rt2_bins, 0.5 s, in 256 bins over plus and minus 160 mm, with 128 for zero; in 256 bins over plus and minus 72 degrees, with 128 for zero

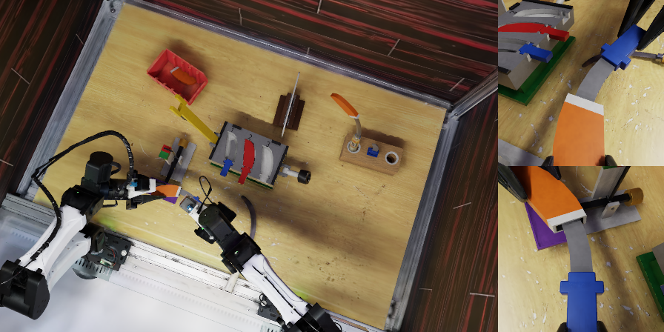R 185 26 146, 36 60 -71, 92 -36 17, 18. L 194 158 131, 34 -84 -42, -93 -36 -3, 31. Camera 69 -144 1469, 20 7 -98, 33 -94 0

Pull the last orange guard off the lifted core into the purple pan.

0 130 128 129 128 128 127 255 125 137 126 127 129 134 255
